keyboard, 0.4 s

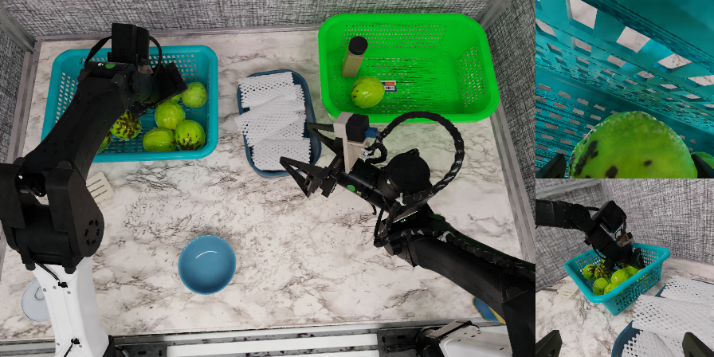R 61 563 227, -83 8 55, 55 29 79, 92. L -240 710 414, 5 90 43, 88 -24 41, 92. Camera 750, 0 96 28, 100 0 0

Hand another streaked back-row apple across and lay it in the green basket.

L> x15
